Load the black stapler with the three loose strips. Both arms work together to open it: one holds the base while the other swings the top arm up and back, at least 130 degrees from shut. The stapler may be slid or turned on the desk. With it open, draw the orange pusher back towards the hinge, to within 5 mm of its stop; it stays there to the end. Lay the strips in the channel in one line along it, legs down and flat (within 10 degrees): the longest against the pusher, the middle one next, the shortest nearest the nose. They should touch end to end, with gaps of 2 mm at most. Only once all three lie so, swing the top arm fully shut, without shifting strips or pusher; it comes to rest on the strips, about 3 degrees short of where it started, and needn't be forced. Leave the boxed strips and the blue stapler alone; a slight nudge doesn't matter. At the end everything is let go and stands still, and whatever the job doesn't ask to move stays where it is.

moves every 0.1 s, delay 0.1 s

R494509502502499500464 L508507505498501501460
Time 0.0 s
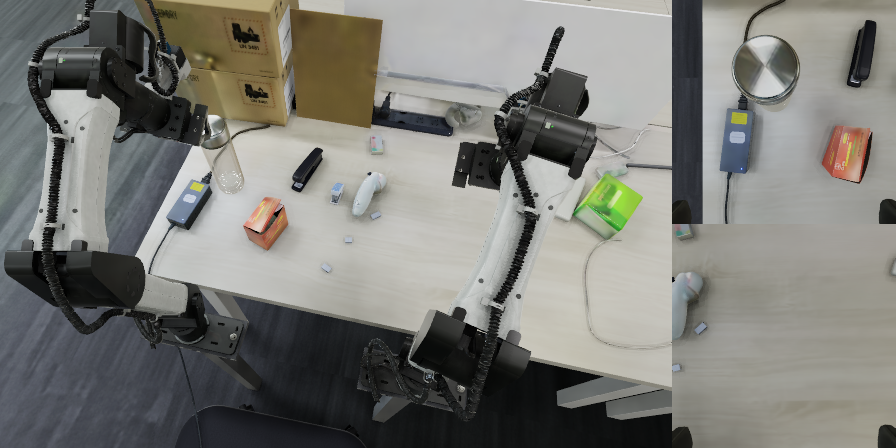C559 R563636354510588546597501477094 L428634381511588547597500476094

R488517504504498499464 L516513510496502501460
R480530506508498498481 L529525519493503502468
R472529509514497497500 L536534526491503503488
R469531513518497496500 L541540531490502505494
R470532519521498496500 L543542534490501505500
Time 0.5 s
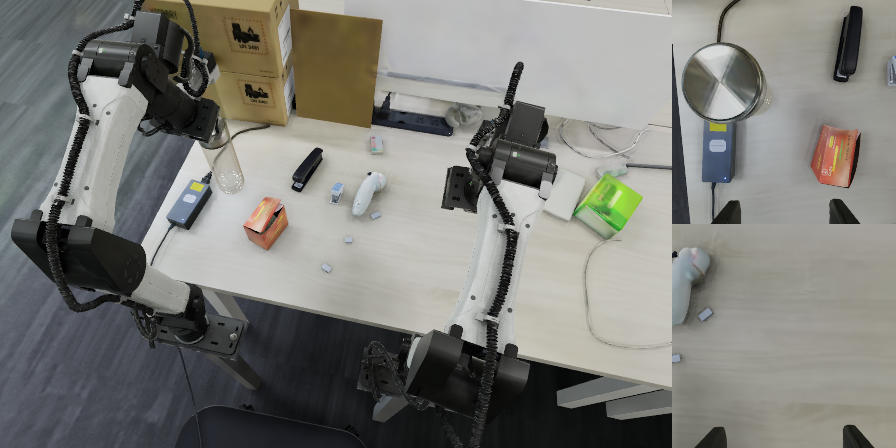C559 R554653353505588547599503484059 L440644388512592536595500468044

R471534524522499496500 L543542534490501505500
R472534526523500496500 L543540535491501505500
R472531528525500496500 L542537535492502505500
R472529529526501497500 L542537534492503504500
R473525529526501498500 L539542530492503504500
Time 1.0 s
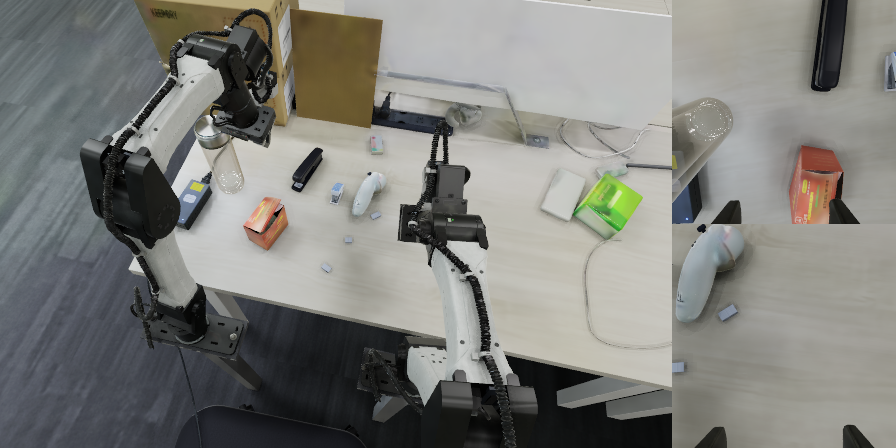C559 R538678356503581559600500494059 L459664401507598518592501461044

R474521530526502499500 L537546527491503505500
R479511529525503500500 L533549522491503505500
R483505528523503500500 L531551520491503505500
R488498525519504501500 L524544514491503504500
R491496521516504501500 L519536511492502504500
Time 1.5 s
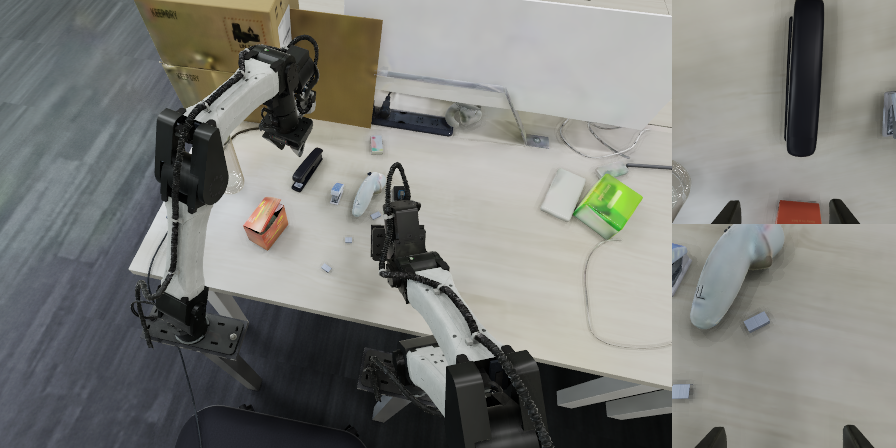C559 R529693360503570571600498498059 L473686411502600505590501456044

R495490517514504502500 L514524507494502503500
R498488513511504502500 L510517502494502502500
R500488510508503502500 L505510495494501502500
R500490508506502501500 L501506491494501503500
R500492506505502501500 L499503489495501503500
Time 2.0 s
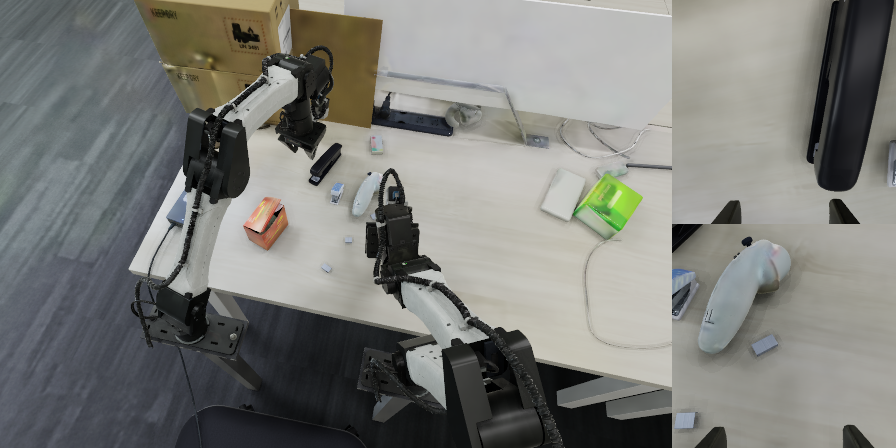C559 R528692363503565576600499497059 L477693416501600504589501455044

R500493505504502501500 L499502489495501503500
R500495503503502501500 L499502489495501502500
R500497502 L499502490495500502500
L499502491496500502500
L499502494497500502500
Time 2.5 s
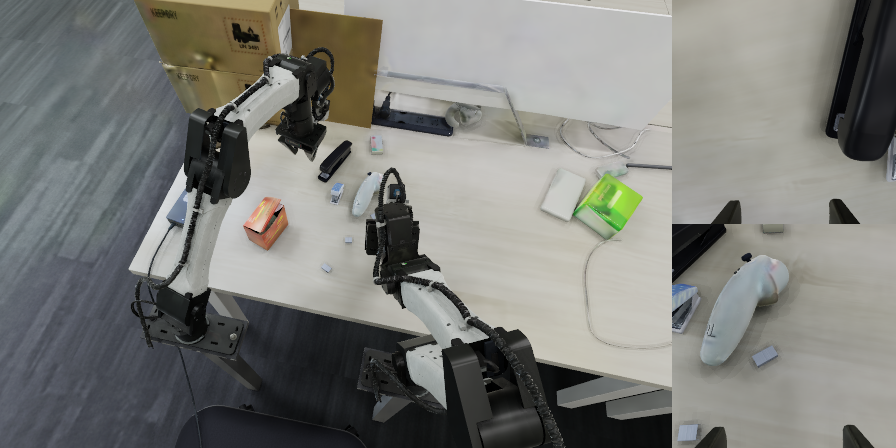C559 R528690365504562579600500495059 L477693415500600502589501454044

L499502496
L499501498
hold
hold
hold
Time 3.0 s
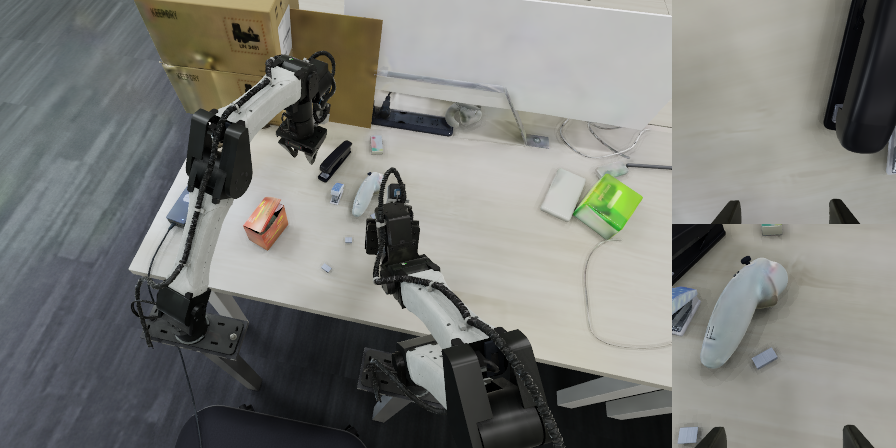C559 R528690365505562579600500494059 L477693413499600500589501454044

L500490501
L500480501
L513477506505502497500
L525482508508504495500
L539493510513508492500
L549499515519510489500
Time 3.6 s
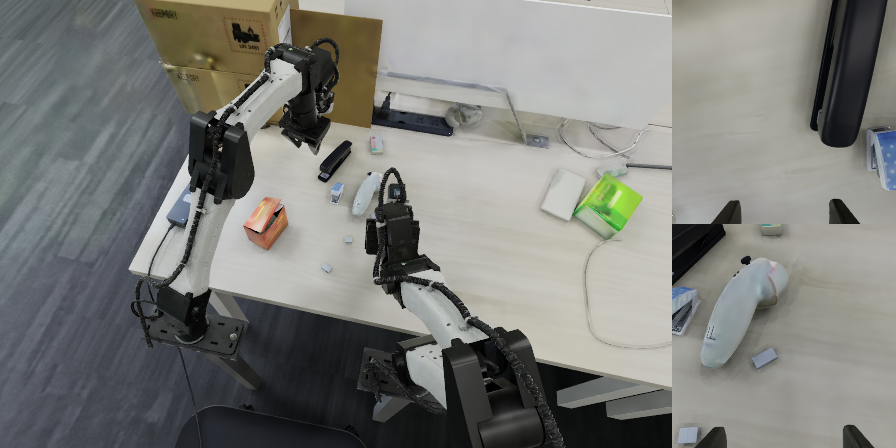C559 R528690365505562579600500494059 L482687415502600505587501451044

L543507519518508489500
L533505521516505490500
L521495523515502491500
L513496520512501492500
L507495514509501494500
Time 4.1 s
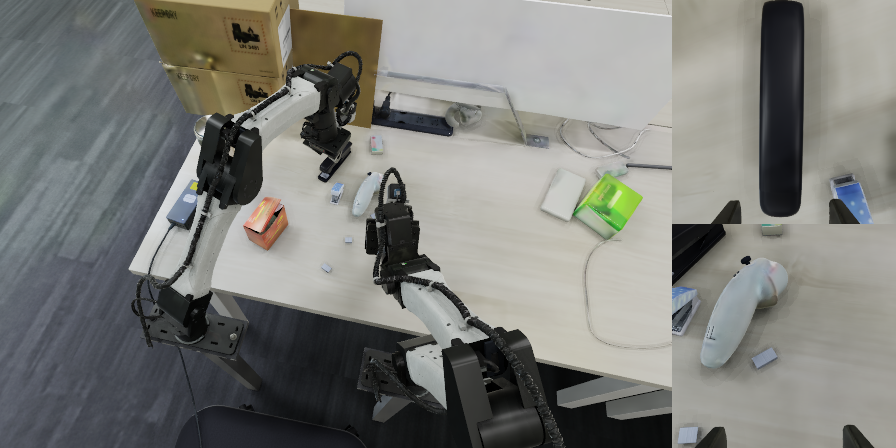C559 R528690365505562579600500494059 L493696417508599514584501446044

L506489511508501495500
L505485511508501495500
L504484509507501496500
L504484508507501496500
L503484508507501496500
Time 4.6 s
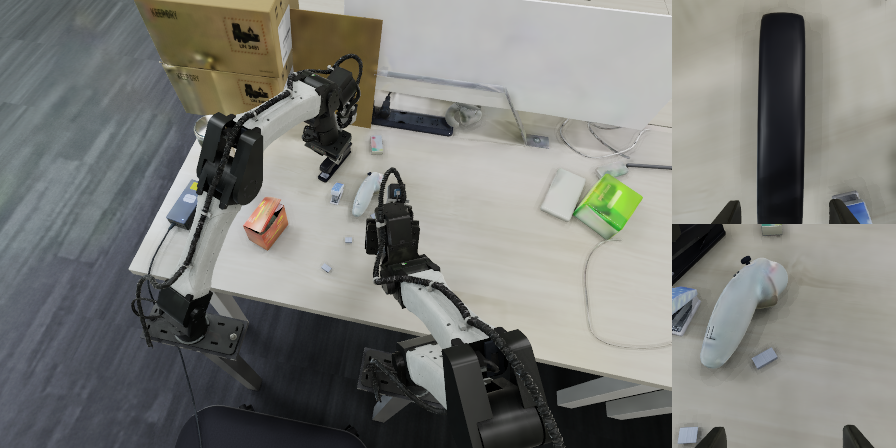C559 R528690365505562579600500494059 L494697418510598516584501446044

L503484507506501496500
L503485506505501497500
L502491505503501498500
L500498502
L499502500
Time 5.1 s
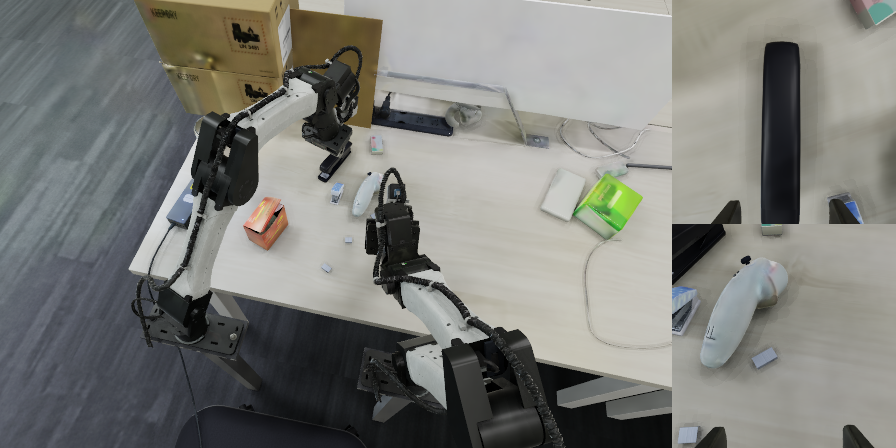C559 R528690365505562579600500494059 L495693419513597521584501445044

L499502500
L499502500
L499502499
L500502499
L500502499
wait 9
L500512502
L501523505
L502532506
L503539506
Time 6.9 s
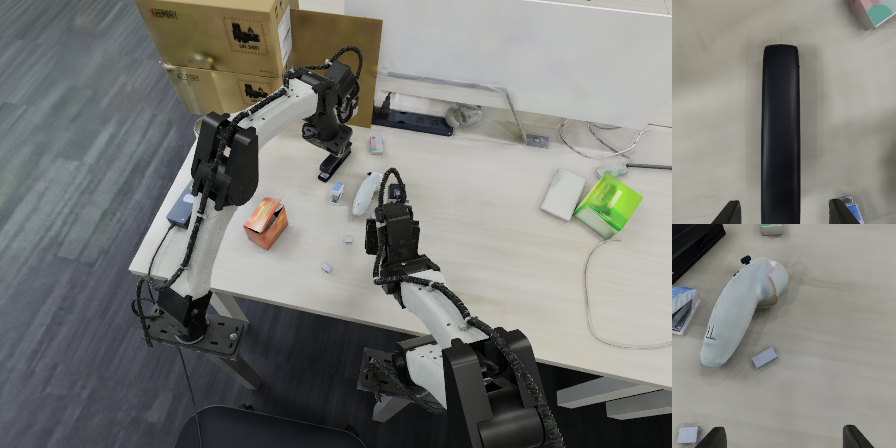C559 R528690365505562579600500494059 L495695420514597522583501445044

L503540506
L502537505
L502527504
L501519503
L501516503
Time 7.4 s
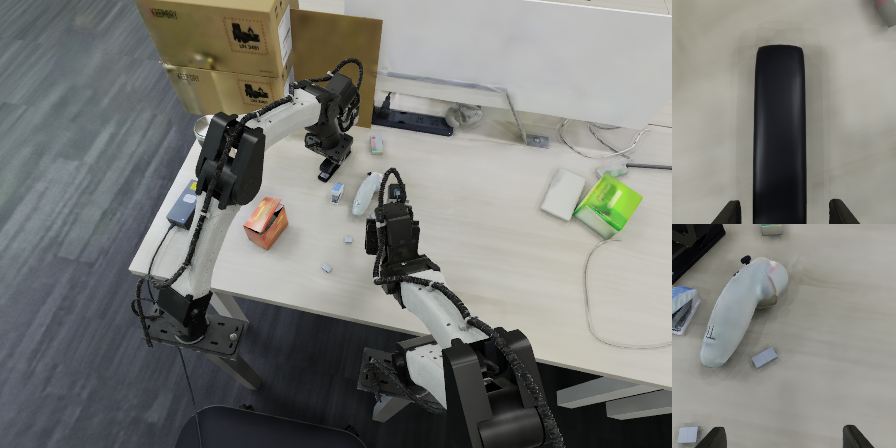C559 R528690365505562579600500494059 L496702421514597522583501445044

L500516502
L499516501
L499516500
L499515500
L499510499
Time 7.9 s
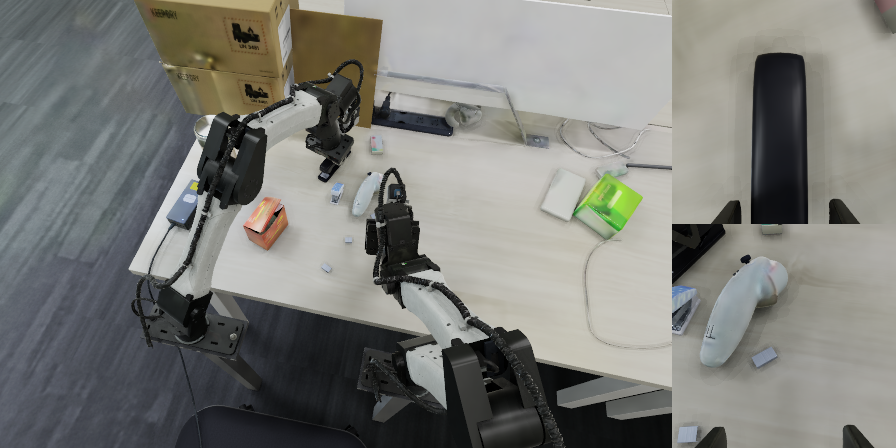C559 R528690364505562579600500494059 L496705421513597521583501445044

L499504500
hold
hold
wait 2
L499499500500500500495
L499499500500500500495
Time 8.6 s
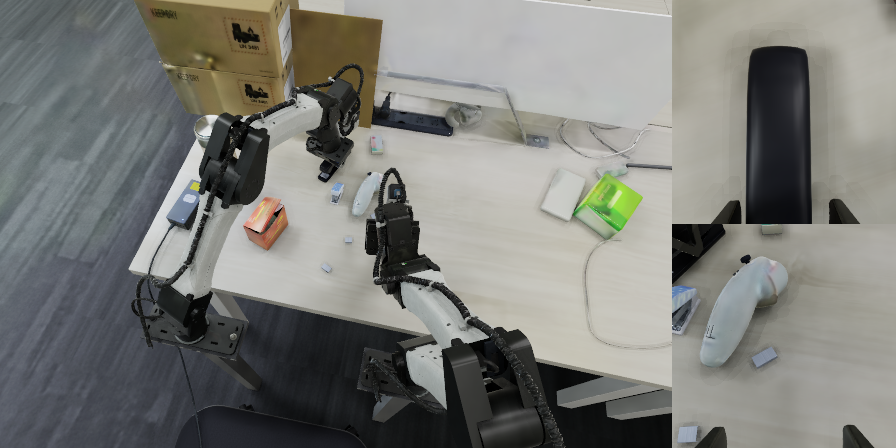C559 R528690364505562579600500494059 L496706421513597521583501444042

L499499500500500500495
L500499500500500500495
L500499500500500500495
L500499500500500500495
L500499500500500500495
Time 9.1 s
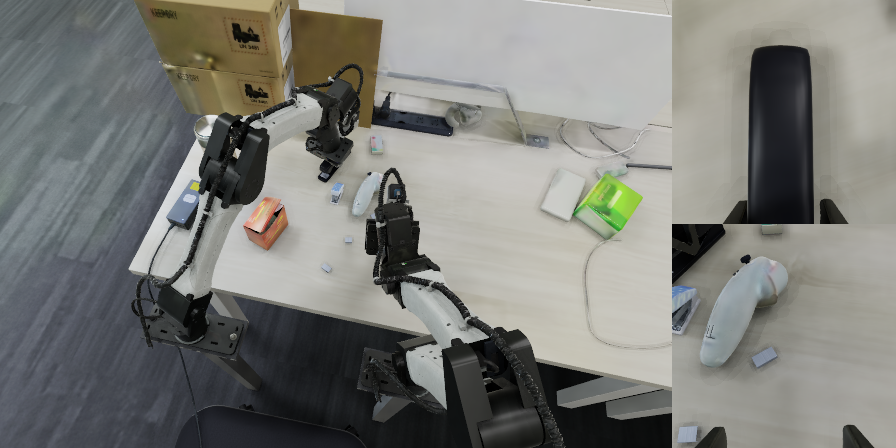C559 R528690364505562579600500494059 L496706421513597521583501445033

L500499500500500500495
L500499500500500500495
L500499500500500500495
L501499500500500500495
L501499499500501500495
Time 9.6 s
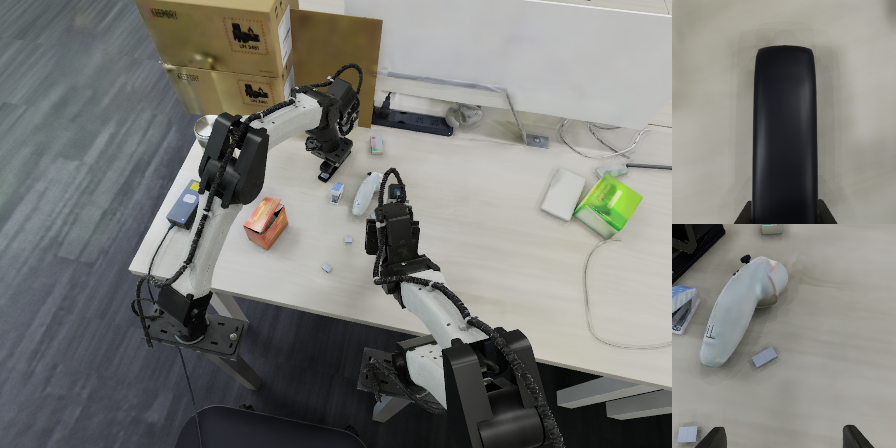C559 R528690364505562579600500494059 L495706421513597521583501445026

L501499499500501500495
L501499499500501500495
R489503500500498500500 L499499494498497501508
R478505500500497500500 L496499488495493503500
R461510500501495500500 L492500479492488505500
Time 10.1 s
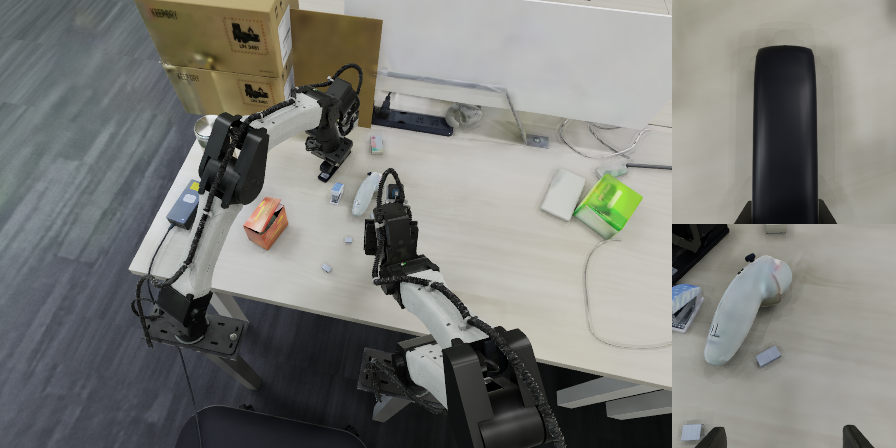C559 R524692364501563578600499499059 L495706421513597521584501445026

R453510503502496500500 L488500472489483506500
R446509507505496501500 L483500461486480508500
R443505512507497502500 L479501451484478509500
R442499520509501504500 L476501443482478510500
R440495527511504506500 L474500440480478510500
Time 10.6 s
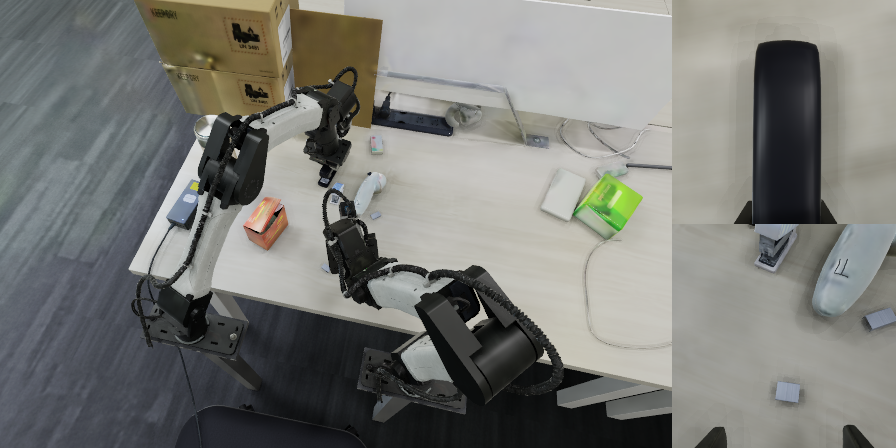C559 R501704360492570571599494516059 L492707414508599513593498463026

R450493530512506507500 L474499442481480509500
R460494528511507507500 L475498443481482508500
R473493525509508506500 L477497444481485507500
R478491523509507506500 L480497446481488506500
R486489519508507505500 L483496452482491506500
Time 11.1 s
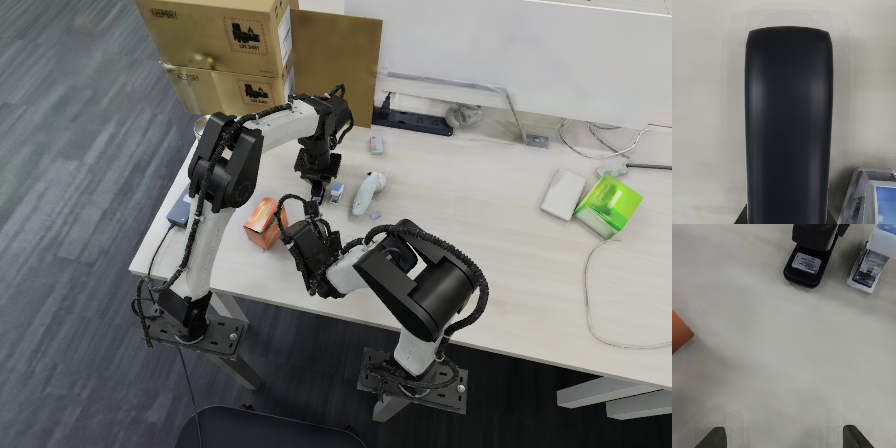C559 R485708365491567574599496516059 L485708401501600498598499481026

R492489515507506504500 L484495455482493505500
R495488513506505504500 L488495464485495505500
R496488512506505504500 L490494470488497504500
R496489512506504503500 L491494475491497504500
R496489512505504503500 L493494479493498503500
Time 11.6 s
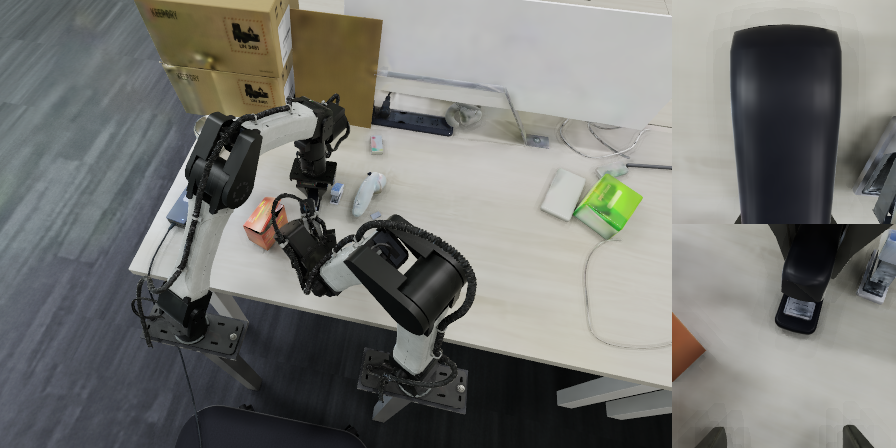C559 R484707367492565576599497513059 L483708394499599488599499485026

R497491510505503502500 L493494481494498503500
R499494506503502502500 L493494481494498503500
R501498502 L494494484494498503500
L496494488496499502500
L499494494
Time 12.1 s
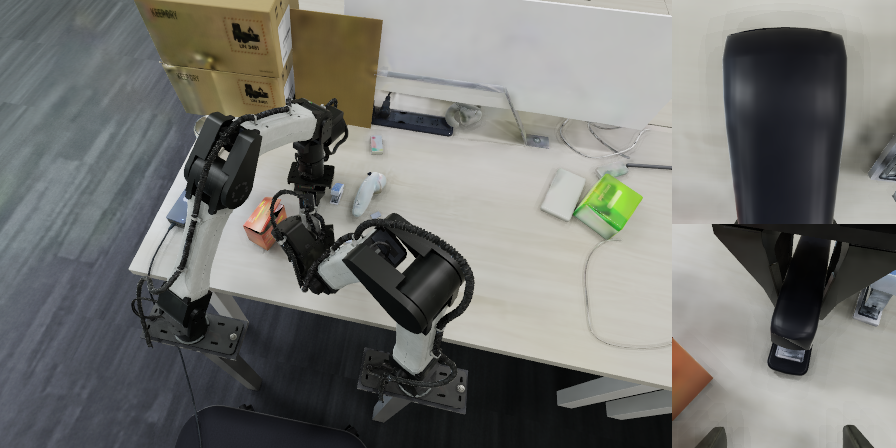C559 R483705369492561579599499511059 L481708390496598483599501487026

L501495498
L502495502
L502496504
L502496505
L502497505
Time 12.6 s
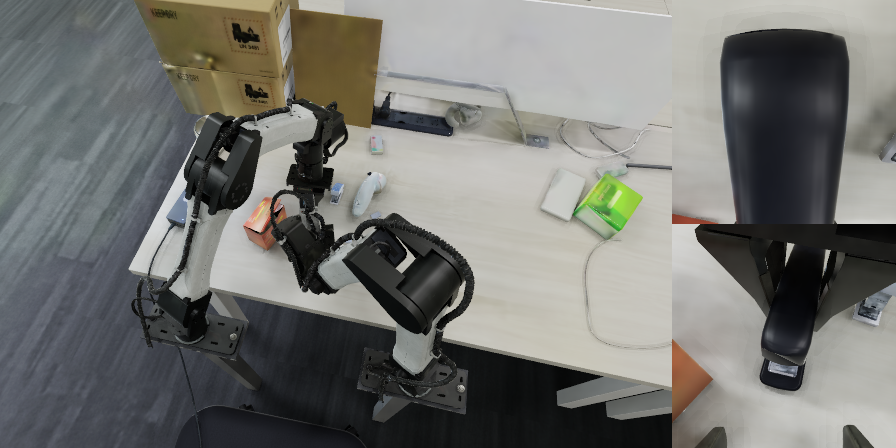C559 R483705369492561579599499511059 L481707389496598481599502487026

L502498504
L502500504
L502500504
L502500504
L502500504
L502500504
L502500503
L502500503
L502500503
L501500503
L501500503
L501500502
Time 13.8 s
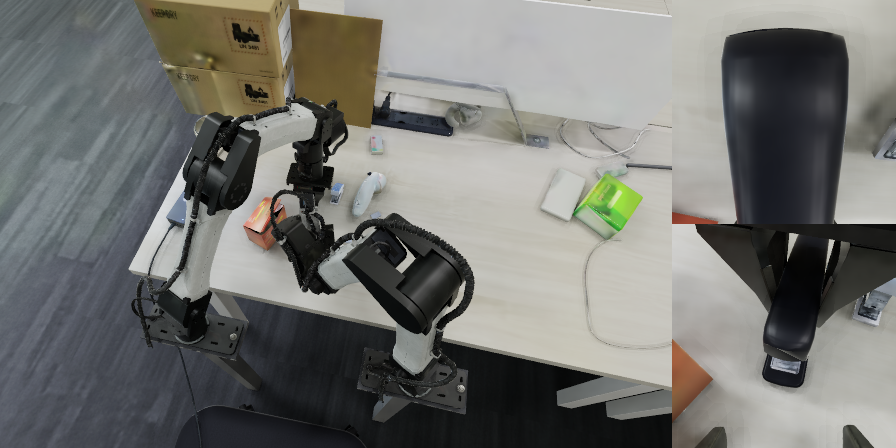C559 R483705369492561579599499511059 L481706389496598482599501487026

hold
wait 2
R499499508502507500500
R498498516504514500500
R498501521506520500500
R498502521507522500500
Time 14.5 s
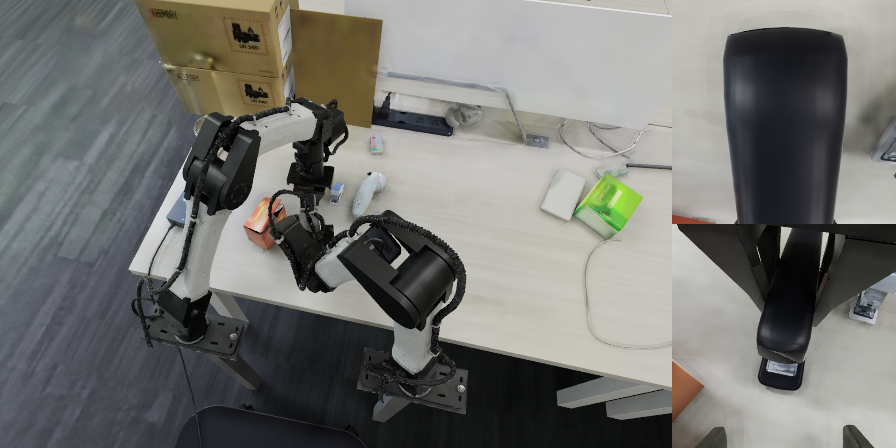C559 R482706373500559581600500500059 L482706389497598482599501487026

R501506517506518499500
R504509515504513498500
R504508513503508498500
R502506513503506499500
R500500511503504500500
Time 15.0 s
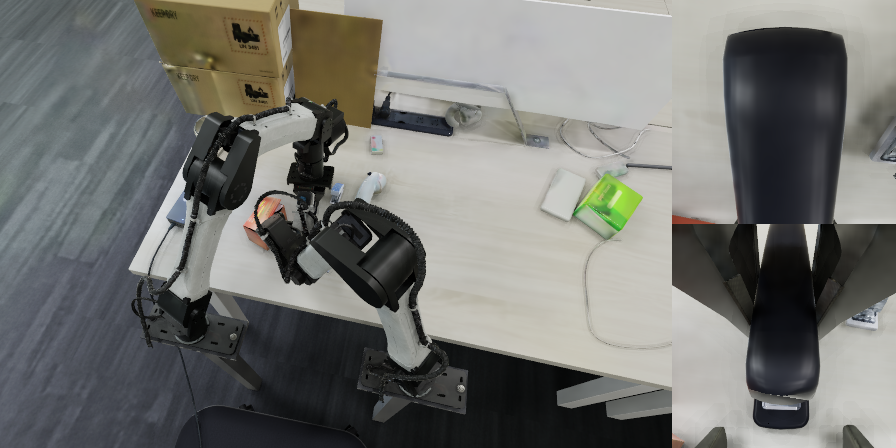C559 R482711376509557581599499490059 L482706389497598482599501487026

R499499508502503500500
R501499506502503499500
R501499506502503499500
R501499506502503499500
R501499505
R501499504
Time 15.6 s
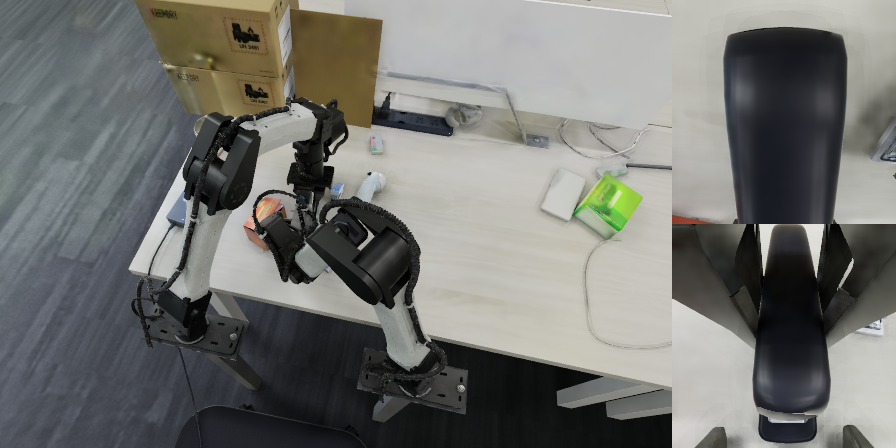C559 R482711378510556582599499488059 L482706389497598482599501487026

R502499502
R502499501
hold
hold
hold
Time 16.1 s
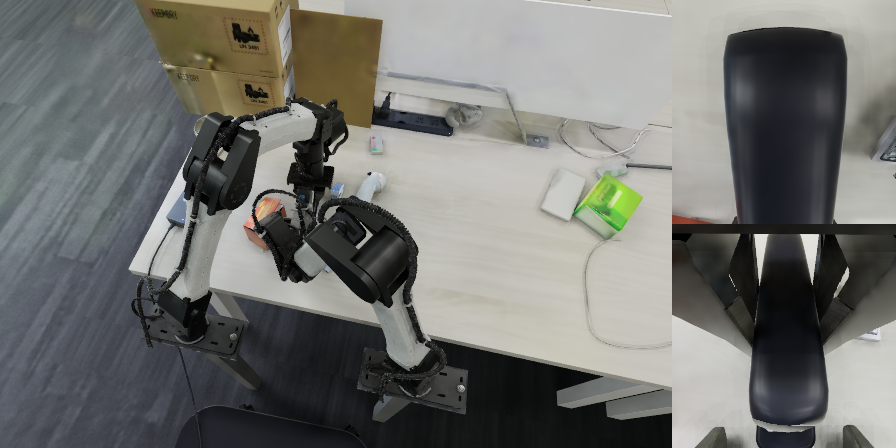C559 R482711378512555583599499487059 L482706389497598483599501487026

hold
R499500500499500500460
R499500500499500500460
R500500500499499500460
R499500500499499500471
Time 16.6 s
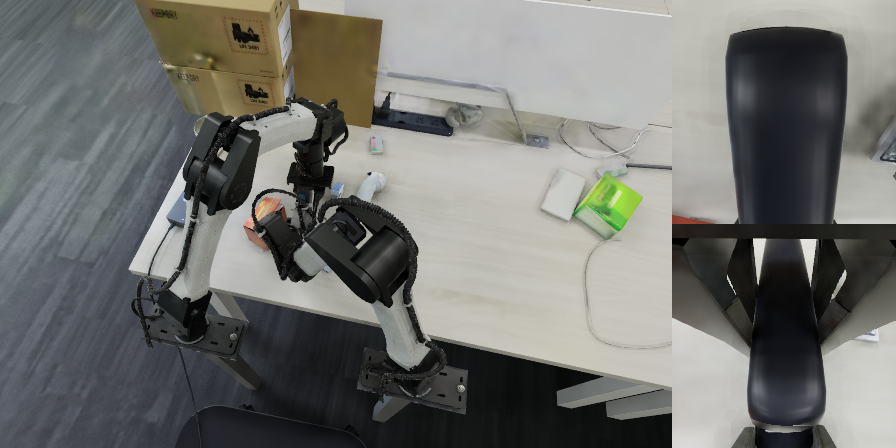C559 R482710378513555582599498486029 L482706390497598483599501487026

R499500499500499500471
R499500499500499500472
L500492499
L500484498
R499500500 L500476499
R499500499 L499471499
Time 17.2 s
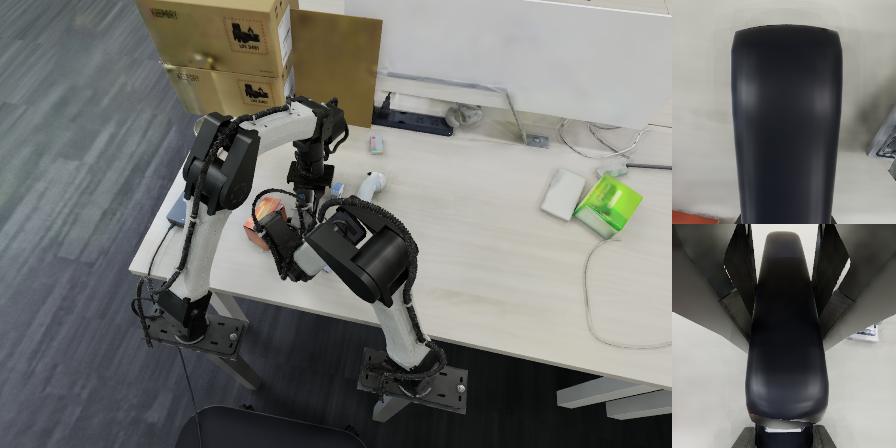C559 R483710379513555582599498486029 L482704390497598483599501487026

L499468502503500500500
L498467504505500500500
L498465509511500499500
R499502499 L498464513517500499500
R499502499 L499466520521500499500
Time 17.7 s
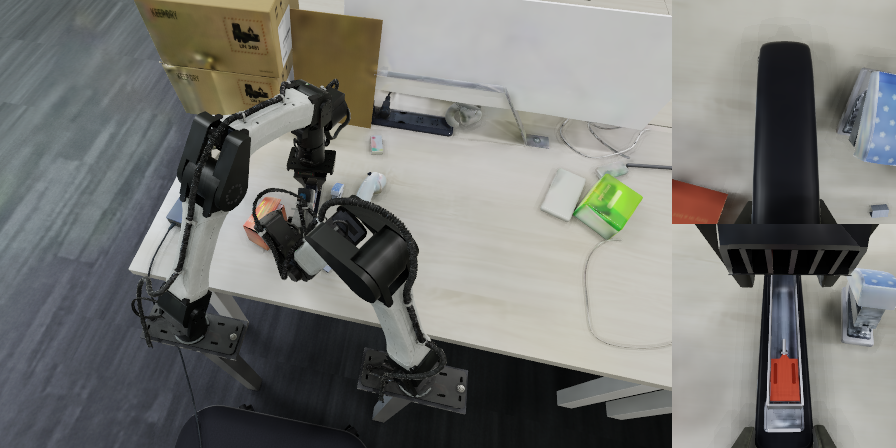C559 R483710379513554583599499485029 L483693394500600494599499487026

R500503498 L501469527523500499500
R501504497 L503478537524500499500
R502506496497499499490 L504484546525500499500
R502506496497500499490 L506492557526500498500
R502505496 L508498565528501497500
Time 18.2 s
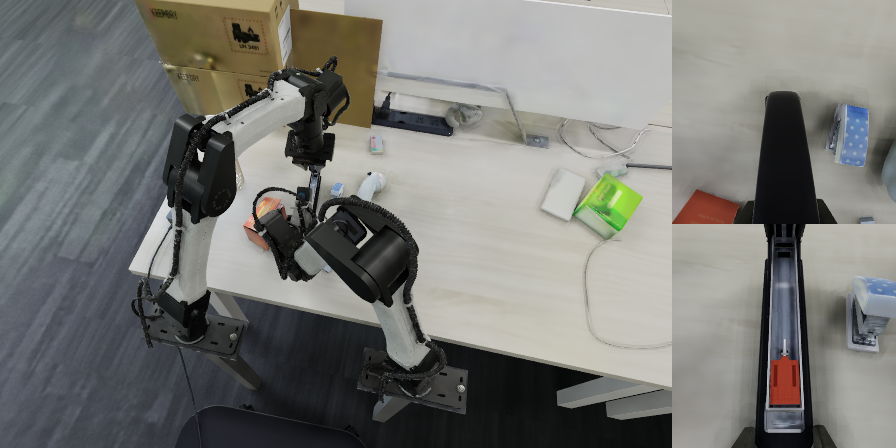C559 R482710379512554583599499486029 L484686403501599516599501487026

R502504497 L510507568525501497500
R501502498 L509517570521500497500
R501502498 L508529567518499498500
L507535565516499499500
L506539554514499500500
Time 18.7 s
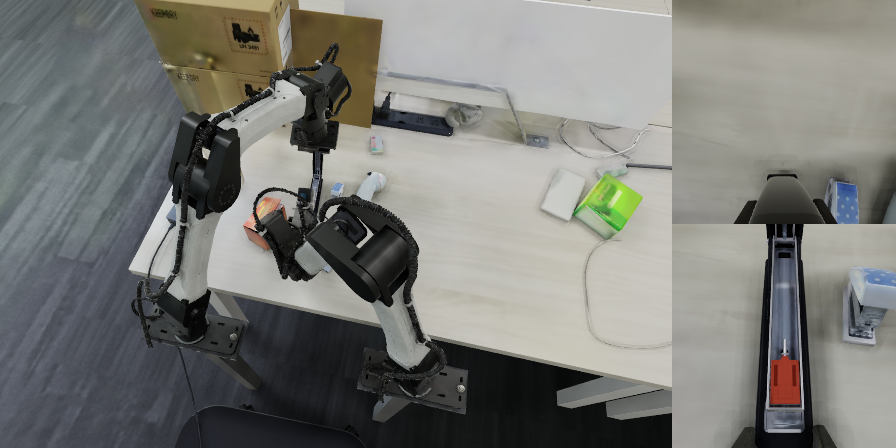C559 R483710379513555582599498486029 L486689417504595530599500487026

L505540546512500500500
L504538538511499499500
L502536532509499499500
L502535528508499499500
L501536525508499499500
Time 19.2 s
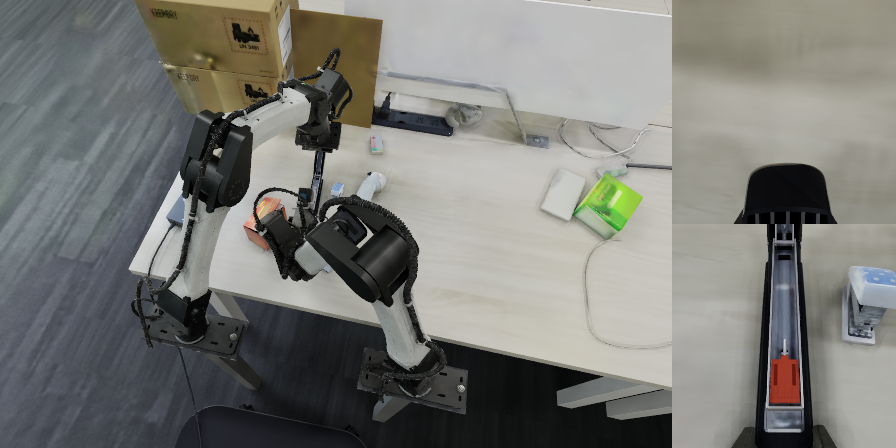C559 R483710379513555582599499485029 L488697424505593535599501486026

L500535523508499499500
L500534521507498499500
L499532519506498500500
L499532518506498500500
L499533517505498500500
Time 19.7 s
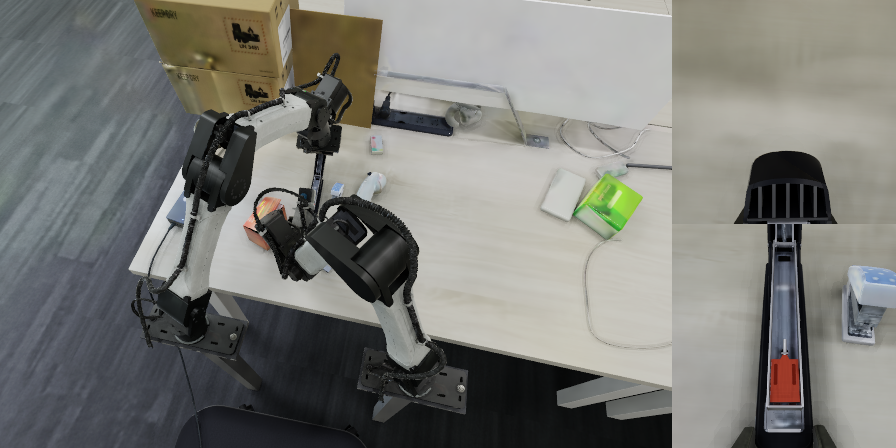C559 R483710379513555582599499485029 L488701426506592538599500486026

L499533517505498500500
L499531516505498500500
L498528515504498500500
L498526515504498500500
L498525514504498501500
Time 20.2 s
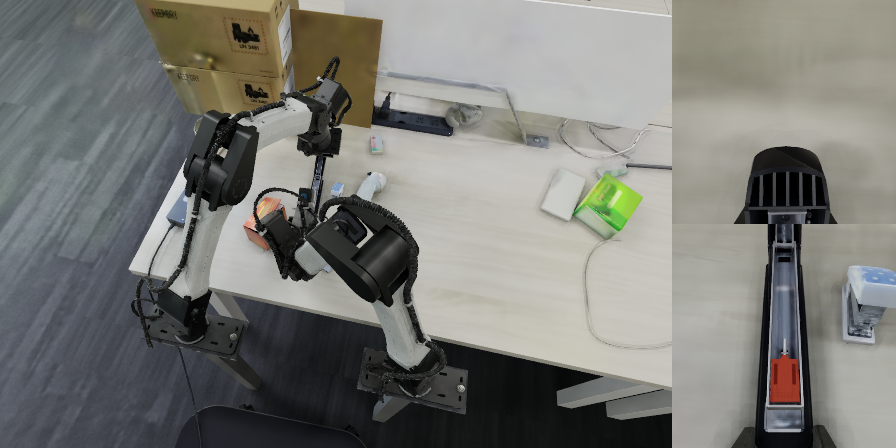C559 R483710379513555582599499485029 L488703427506592539599500486026

L498524514504498501500
L498524514504498500500
L498521513504498500500
L499512512505499500500
L499502511505499500500
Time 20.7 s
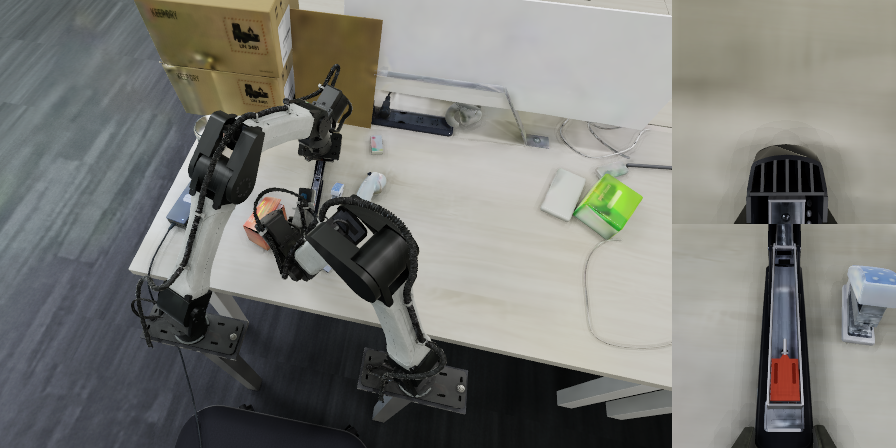C559 R483710379513555582599499485029 L488710427505592538599501486026

L499496510505499499500
L499495510505499499500
L500495510505499499500
R500500500500499500529 L500495510504499499514
R500500500500499500529 L499495510504499499514
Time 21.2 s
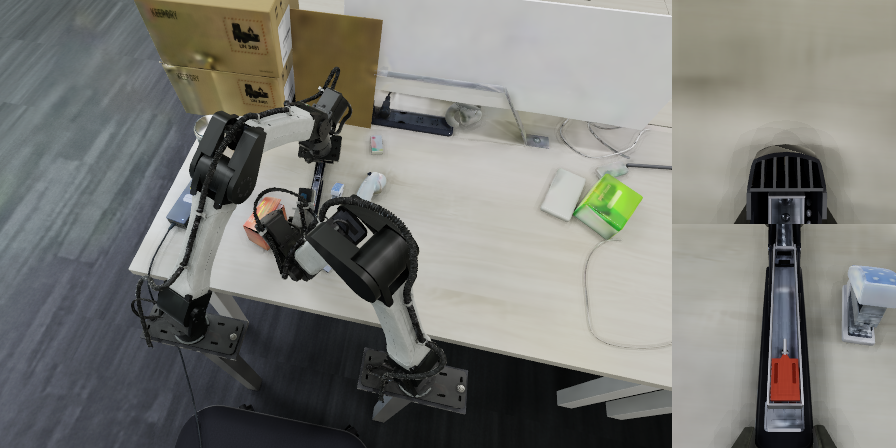C559 R483711379513555582599498485044 L488710430505591542599500487035

R499500500500500501525 L499496506503500500508
R498499501 L500500497
R497499501 L501502491496502502500
R497499501 L502503490496502501500
R496492493498493502500 L501493491496501501500
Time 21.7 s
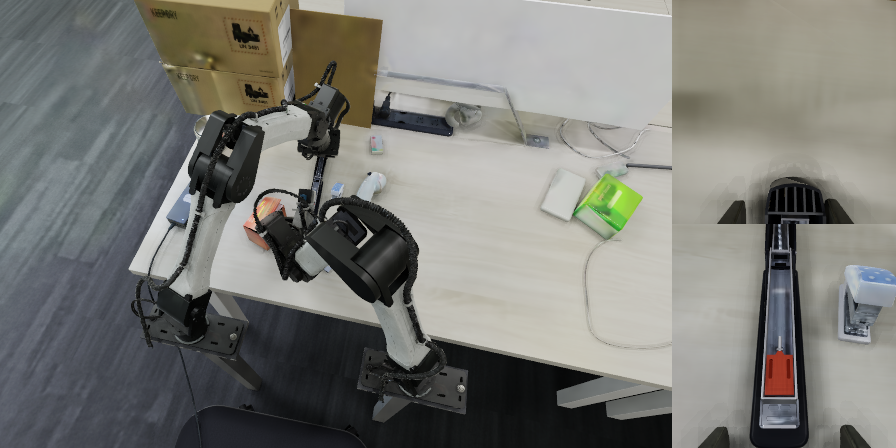C559 R484711379514555582599497485056 L487709432505589545599500488039

R495484485496487502500 L500484491496501501500
R500475478494481501500 L500474494497501501500
R503467478495478502500 L502463497
R519459484499484504500 L503452492496501499500
R536457488501490504500 L501446485493501499500
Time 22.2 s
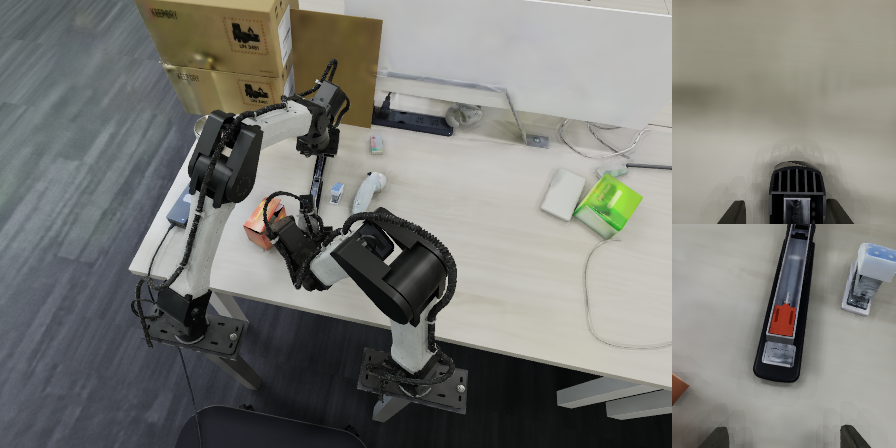C559 R485705368496563577600497508056 L486705431503591541599503488039

R553460493502496502500 L498448463487500500500
R558463495503498502500 L496455442482500500500
R560470495503500501500 L494466424478500500500
R562476495502501501500 L496472416477500499500
R563486495501505500500 L495481411477500499500
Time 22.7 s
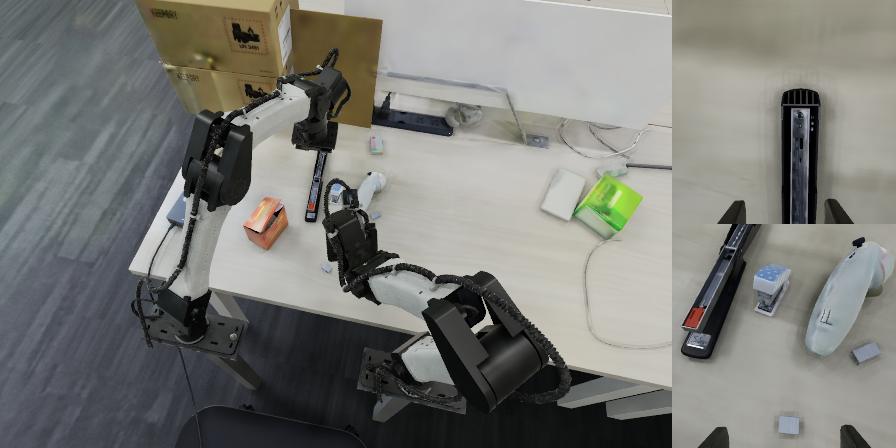C559 R514693363496563577600499505056 L484694414499597524599504486039

R563492496500508500500 L493487410476499500500
R563498497500510500500 L493489415476498500500
R563500498501511501500 L494489420476497499500
R559498500502510501500 L496495436482497498500
R553495502504509501500 L496501449487497498500
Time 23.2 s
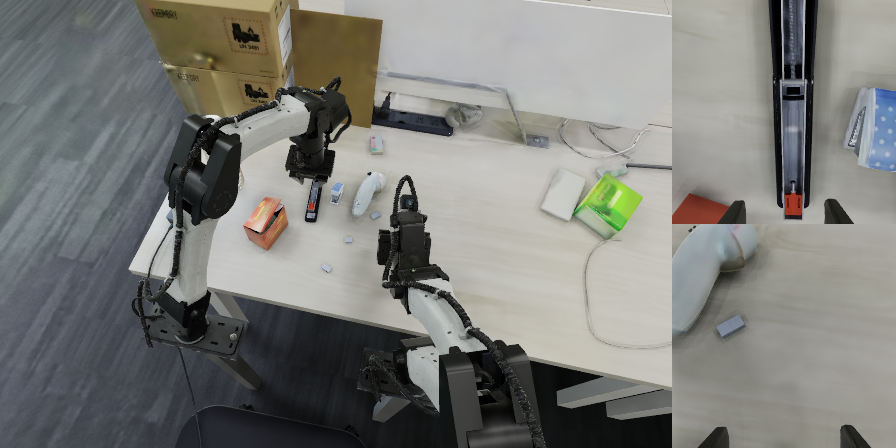C559 R540697358510569572599499487056 L481695391496600502599504485039

R541490506505506500500 L499503465492497498500
R532489508506504500500 L502503479496497497500
R518488510507501499500 L506496489499497495500
R510487511507499499500 L507492492499498495500
R505484513508499499500 L507488492499498495500
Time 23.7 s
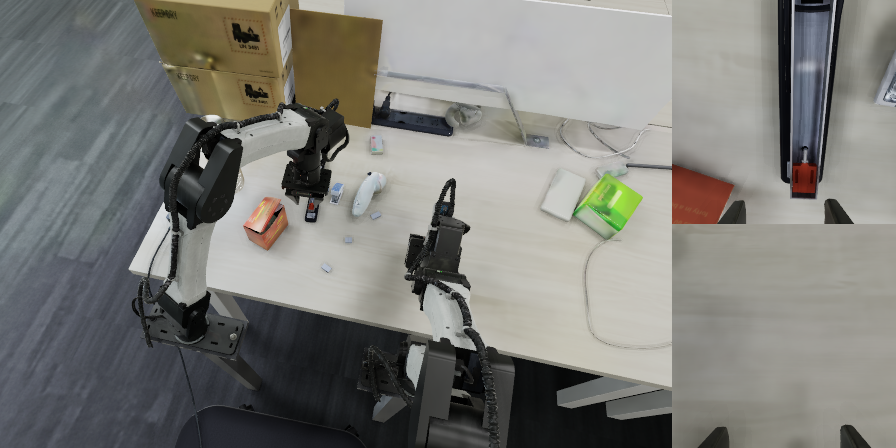C559 R551699356513571569598500481056 L480700385494600496599505486039

R506484513508500499500 L506488491499498495500
R507484513508501498500 L505488491499498496500
R507484512508502498500 L505488490498498496500
R507485512508502498500 L504488491499499497500
R506486512507502499500 L502492492
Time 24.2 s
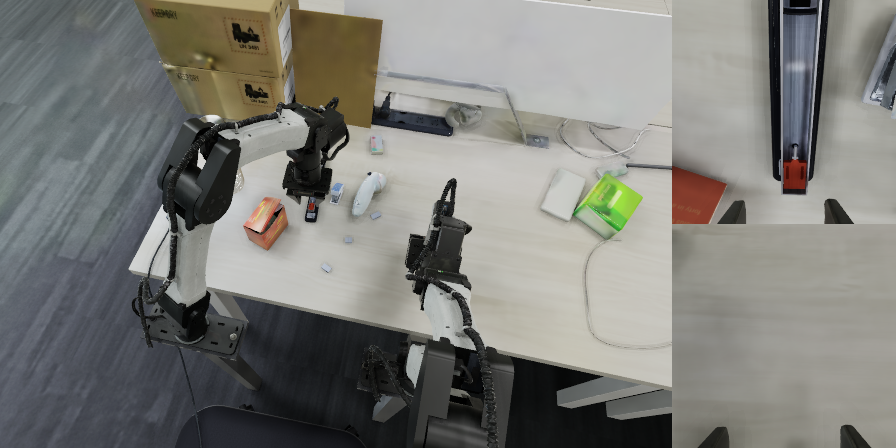C559 R551698357513570571598500482056 L481698384498600496599502487039

R505488510506501499500 L499496493
R503491507504501499500 L497500494
R501493505 L496502496
R500495503 L497501498
R501496502 L498501499
